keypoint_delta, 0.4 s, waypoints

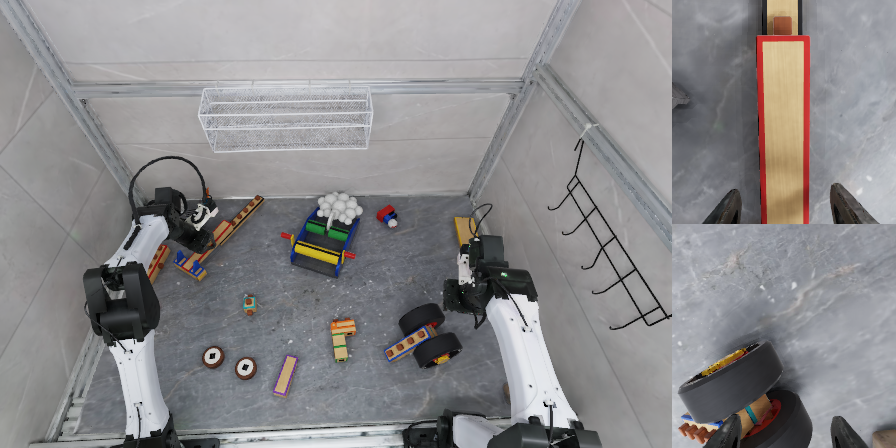R 300 736 347, 5 94 32, 99 -2 -12, 52. L -374 854 589, 21 91 37, 88 0 -48, 53. Camera 912, 2 79 61, 100 -2 0

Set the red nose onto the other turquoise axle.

R500500500496500501505500499 L507526511502502495494502498
